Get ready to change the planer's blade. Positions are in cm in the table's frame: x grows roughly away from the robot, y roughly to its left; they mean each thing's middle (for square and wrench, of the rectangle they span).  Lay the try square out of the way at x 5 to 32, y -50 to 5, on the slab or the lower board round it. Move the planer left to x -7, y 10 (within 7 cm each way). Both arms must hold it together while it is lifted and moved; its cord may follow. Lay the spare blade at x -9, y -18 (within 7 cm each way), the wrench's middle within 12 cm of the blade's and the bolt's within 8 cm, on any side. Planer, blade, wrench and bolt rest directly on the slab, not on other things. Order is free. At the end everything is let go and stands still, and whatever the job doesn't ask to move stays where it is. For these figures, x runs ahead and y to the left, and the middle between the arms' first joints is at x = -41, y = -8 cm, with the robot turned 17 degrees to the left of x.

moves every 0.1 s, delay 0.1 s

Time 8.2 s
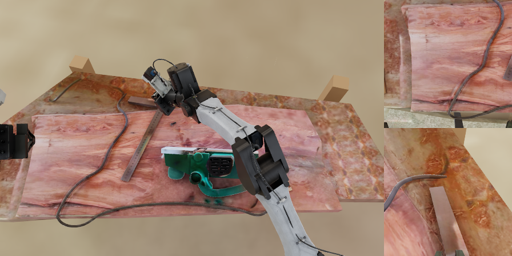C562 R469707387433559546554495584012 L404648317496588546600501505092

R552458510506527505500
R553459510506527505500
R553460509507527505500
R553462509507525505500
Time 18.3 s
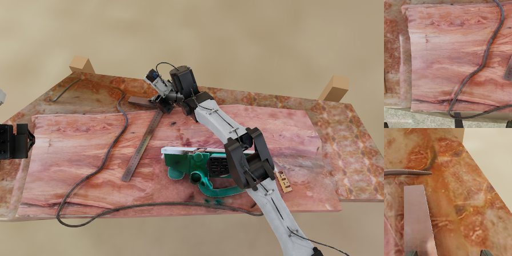C562 R465721397428556542548496587050 L404648317496588546600501505092

R490508490499497499500
R492508492
R496507495
R500506498
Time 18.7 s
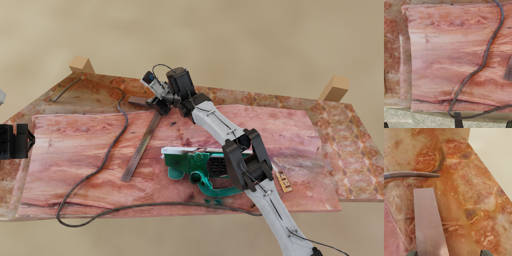C562 R462722395428556541547496588050 L404648317496588546600501505092

hold
R502498502
R502498502
R502498502
R502498502
R502498502
R502498502
R502498502
R501498501
R501498501
R501501501
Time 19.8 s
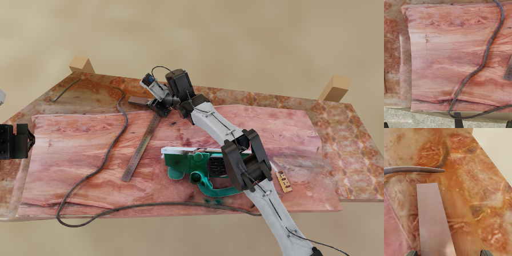C562 R462723394428557540546497589050 L404648317496588546600501505092

R500503500
R500503500
R500504500
R501503500
R501504500
R501504500
R501504500
R501504500
R501504499
R501504499
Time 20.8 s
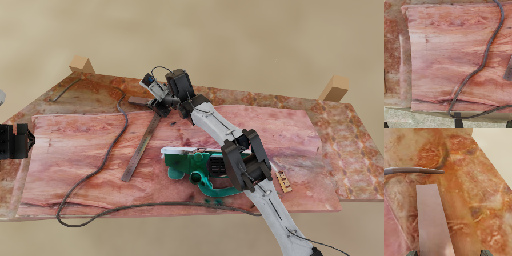C562 R462723394428556540546496589050 L404648317496588546600501505092

R501504499
R501504498
R501504498
R501504498
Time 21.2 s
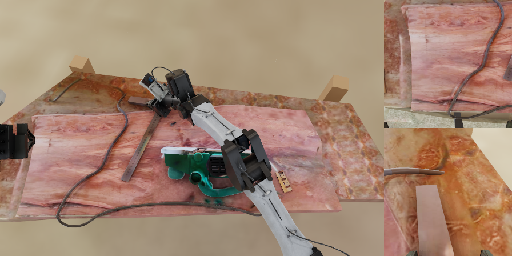C562 R462723395427556540546496589050 L404648317496588546600501505092

R501504498
R501503498
R501503499498500499460
R501503499499500499460
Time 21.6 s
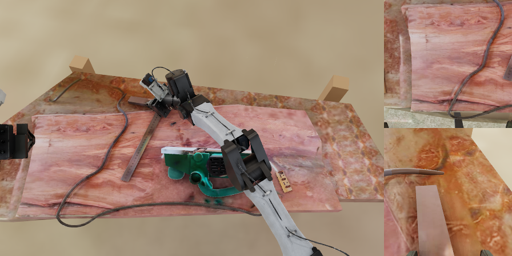C562 R461723394427555540545496589041 L404648317496588546600501505092

R502503501500502499478
R501504499499500499484
R501505498499500499484
R501503499499500500484
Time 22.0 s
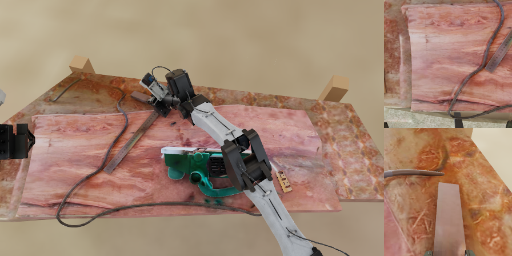C562 R462723395427555540546496589026 L404648317496588546600501505092

R501503499
R501504499
R500504498
R500503498
R500503499
R501503499
R500503499
R500502499
R500503499
R500503499
R500503499
R500503499
R500503499
R500502499
R501481499
R501459499
R505438499500502500490
R507419502504505503490
R503421507508504505490
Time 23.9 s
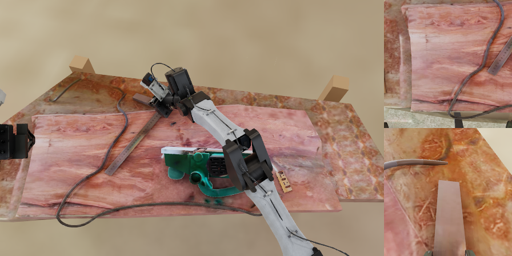C562 R464722392431563537547500588026 L404648317496588546600501505092

R498424510510503507490
R493426512511502509490
R492426512511502510490
R493426512511502510490
R493426512511501510490
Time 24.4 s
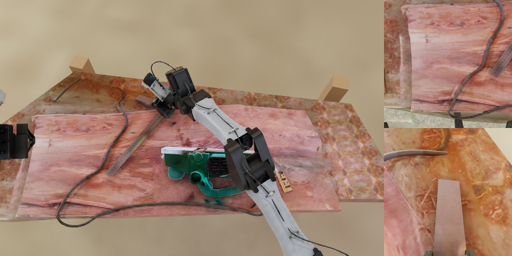C562 R466722391434566536549500587026 L404648317496588546600501505092

R492428510511500509490
R501423508511505509490
R513425505511510508490
R528443500507516506490
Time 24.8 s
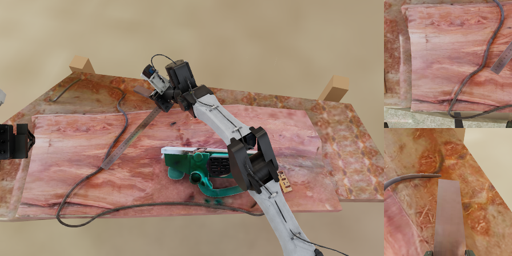C562 R466708393432560543552497585026 L404648317496588546600501505092

R538468498503520503490
R545491499500523501490
R550501501499526500490
R553500503500526500490
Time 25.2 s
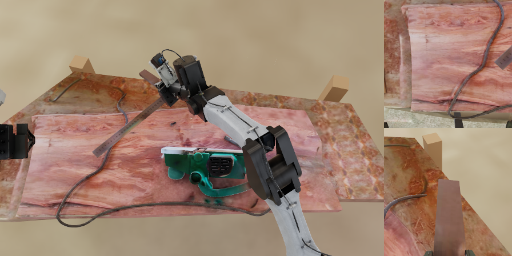C562 R475694390438552558566495575026 L404648317496588546600501505092

R554491504501525501490
R554486504503522501490
R554485503503520502490
R554490502503516501490
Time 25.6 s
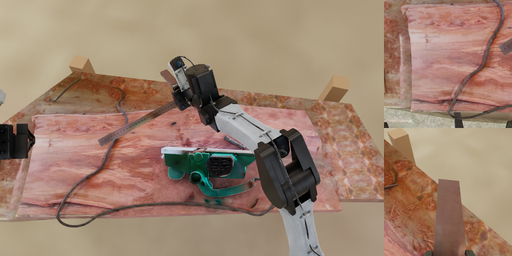C562 R489693389452552571581495559026 L404648317496588546600501505092

R553497500502513500490
R552501499501510499490
R550502498501509499490
R549500498501507500490
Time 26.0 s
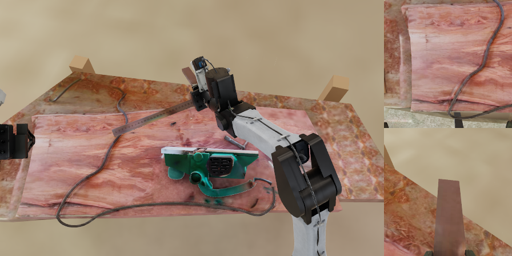C562 R505692389461551577587495548026 L404648317496588546600501505092

R548499497502507500490
R547499496502506500490
R546500495501505499490
R544501494501504499490
